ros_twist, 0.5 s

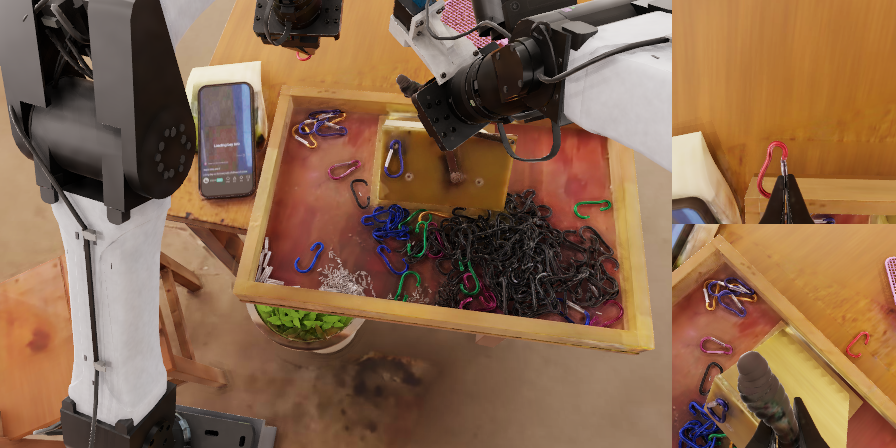R 394 -19 100, 38 38 -84, 71 -70 0, 13. L 510 149 66, 26 1 -97, 3 -100 -1, 3. Camera 53 2 554, 38 13 -92, 16 -98 -8

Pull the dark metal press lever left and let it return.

right_twist: {linear: {x: -0.007, y: 0.019, z: -0.006}, angular: {x: -0.14, y: 0.00, z: 0.14}}
right_gripper: {position: 0.012}
left_twist: {linear: {x: 0.004, y: -0.004, z: -0.096}, angular: {x: 0.02, y: 0.17, z: 0.01}}
left_gripper: {position: 0.000}
